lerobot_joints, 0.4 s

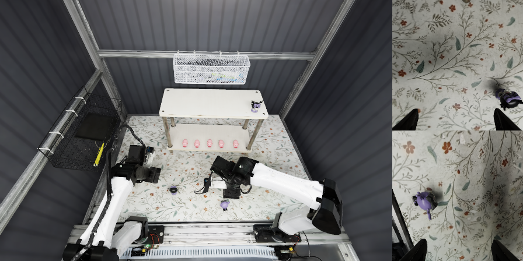R joints 58 85 69 -69 8 -31, 167 -86 131, 16 2 -99, 99 -3 16, 70. L joints -6 58 50 -57 3 7, 231 277 143, 41 -9 -91, -22 -98 0, 82. Camera -118 70 885, 64 -1 -77, -1 -100 1
{"right_j1.pos": 57.5, "right_j2.pos": 84.7, "right_j3.pos": 69.4, "right_j4.pos": -68.6, "right_j5.pos": 8.1, "right_j6.pos": -31.3, "right_grip.pos": 75, "left_j1.pos": -5.6, "left_j2.pos": 58.2, "left_j3.pos": 50.3, "left_j4.pos": -57.4, "left_j5.pos": 3.1, "left_j6.pos": 7.2, "left_grip.pos": 87}

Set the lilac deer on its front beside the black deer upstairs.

{"right_j1.pos": 60.3, "right_j2.pos": 86.4, "right_j3.pos": 63.7, "right_j4.pos": -66.2, "right_j5.pos": 3.4, "right_j6.pos": -38.0, "right_grip.pos": 74, "left_j1.pos": -5.6, "left_j2.pos": 58.2, "left_j3.pos": 50.3, "left_j4.pos": -57.4, "left_j5.pos": 3.1, "left_j6.pos": 7.2, "left_grip.pos": 87}
